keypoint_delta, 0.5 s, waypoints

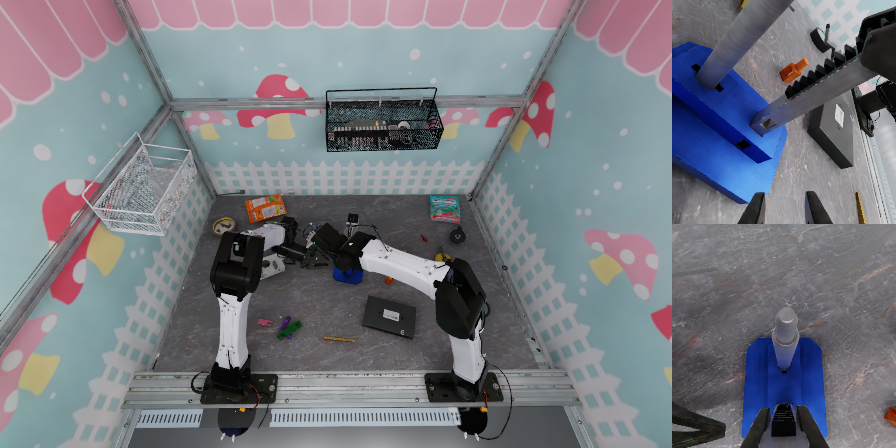R 47 735 492, 13 73 67, 98 -1 -18, 18. L -24 809 478, 91 35 -21, 11 -70 -71, 25. Camera 876, 0 78 63, 100 0 0

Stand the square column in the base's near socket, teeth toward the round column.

R499506497513499499488499504 L499500500500504504501497498
